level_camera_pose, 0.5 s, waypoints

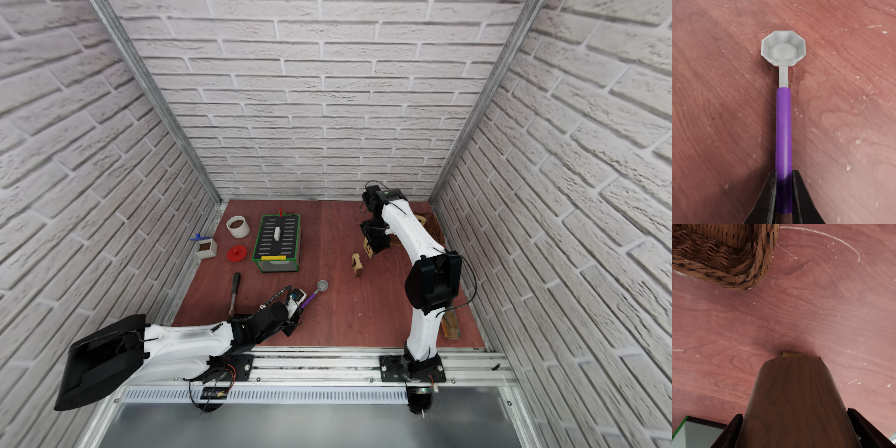R 144 652 428, -3 100 6, 35 6 -93, 72. L -124 784 226, 49 68 55, 75 -1 -66, 12. Camera 810, 1 78 62, 100 -1 0
R536663357497600506535506407072 L469696306549568555575499434012

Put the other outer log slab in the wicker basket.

R523659350497599510579509439067 L469696306549568554575499434006
